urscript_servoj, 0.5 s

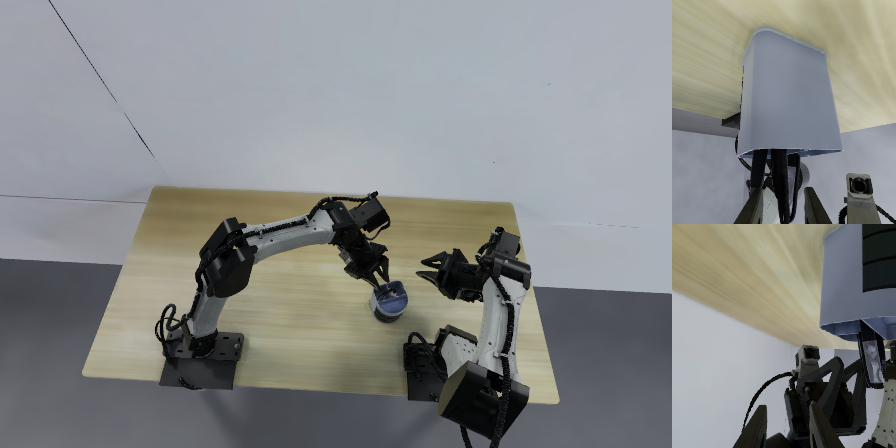R joints -21 53 43 -71 -51 95, 179 -239 176, 38 69 -62, -91 41 -9, 28. L joints -58 119 99 -52 40 -113, 152 -140 136, -42 -54 -73, 76 -65 5, 27. Camera -175 -37 979, 50 2 -86, 5 -100 1
servoj([-0.3715, 0.9169, 0.7494, -1.2343, -0.8918, 1.6650]) # right
rq_move(178) # right
servoj([-1.0140, 2.0791, 1.7279, -0.9025, 0.6986, -1.9740]) # left
rq_move(181) # left

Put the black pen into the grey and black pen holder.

rq_move(179) # right
servoj([-0.9243, 2.0378, 1.9046, -1.1894, 0.7312, -1.8483]) # left
rq_move(179) # left
